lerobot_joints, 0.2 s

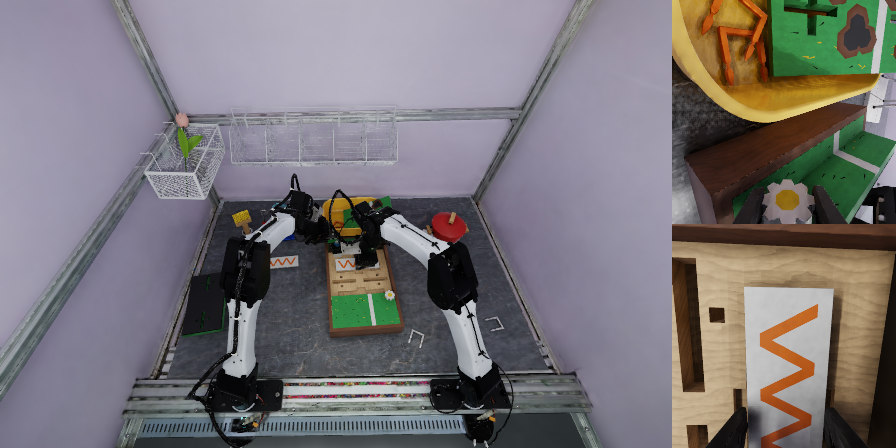R joints 32 130 112 -63 -13 -63, 387 -19 59, 1 28 -96, 100 7 3, 45. L joints -15 128 101 -35 37 -29, 480 68 83, 21 -69 -70, -1 -71 70, 30. Camera -118 54 877, 64 0 -77, -1 -100 -1
{"right_j1.pos": 31.6, "right_j2.pos": 130.4, "right_j3.pos": 112.3, "right_j4.pos": -63.4, "right_j5.pos": -13.5, "right_j6.pos": -62.5, "right_grip.pos": 48, "left_j1.pos": -15.4, "left_j2.pos": 127.6, "left_j3.pos": 101.0, "left_j4.pos": -34.8, "left_j5.pos": 37.2, "left_j6.pos": -29.0, "left_grip.pos": 32}

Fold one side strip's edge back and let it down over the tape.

{"right_j1.pos": 31.6, "right_j2.pos": 131.9, "right_j3.pos": 112.8, "right_j4.pos": -63.5, "right_j5.pos": -13.4, "right_j6.pos": -62.5, "right_grip.pos": 36, "left_j1.pos": -15.4, "left_j2.pos": 127.6, "left_j3.pos": 101.0, "left_j4.pos": -34.8, "left_j5.pos": 37.2, "left_j6.pos": -29.0, "left_grip.pos": 30}
